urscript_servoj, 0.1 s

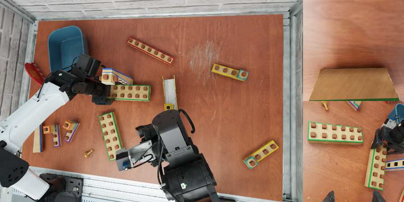R joints 26 80 64 -45 -36 -77, 254 -71 199, 9 70 -70, 91 23 35, 46. L joints -21 129 96 -51 14 -112, 406 103 21, 0 -27 -96, 100 1 0, 63. Camera 318 -181 696, 9 17 -98, 7 -98 -17
servoj([0.4558, 1.3940, 1.1155, -0.7803, -0.6238, -1.3472]) # right
rq_move(130) # right
servoj([-0.3642, 2.2451, 1.6690, -0.8896, 0.2514, -1.9622]) # left
rq_move(83) # left

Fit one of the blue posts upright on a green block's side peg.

rq_move(128) # right
servoj([-0.3664, 2.2342, 1.6596, -0.8777, 0.2623, -1.9620]) # left
rq_move(194) # left
